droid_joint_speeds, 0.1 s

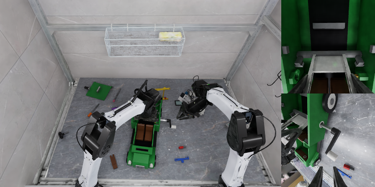R joints 10 111 89 -68 -37 3, 344 -141 134, -10 59 -80, 9 -80 -59, 19. L joints -40 118 97 -57 -9 -31, 364 37 99, 25 -4 -97, -14 -99 0, 70. Camera -111 65 899, 63 0 -78, 0 -100 0

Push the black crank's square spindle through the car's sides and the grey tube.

[-0.23, 0.20, -0.41, 0.48, -0.54, -0.55, 0.80, 0.00, 0.00, 0.00, 0.00, 0.00, 0.00, 0.68]
